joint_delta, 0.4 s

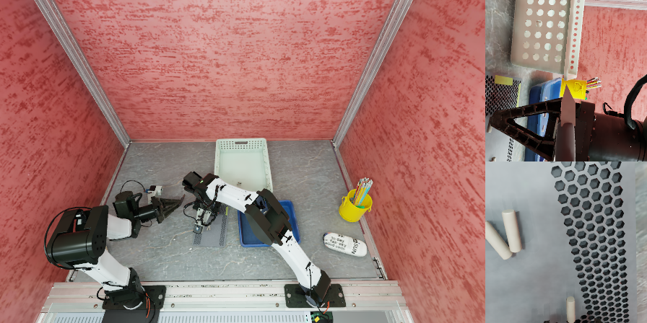R joints 52 136 114 -59 0 -113, 306 86 23, 10 12 -99, 25 96 14, 25. L joints 10 96 22 47 73 -65, 305 194 103, 41 -90 -14, 8 -11 99, 10. Camera -133 -58 888, 64 -1 -77, -1 -100 0

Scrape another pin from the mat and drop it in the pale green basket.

R501509489511501496500 L500500500500500500490
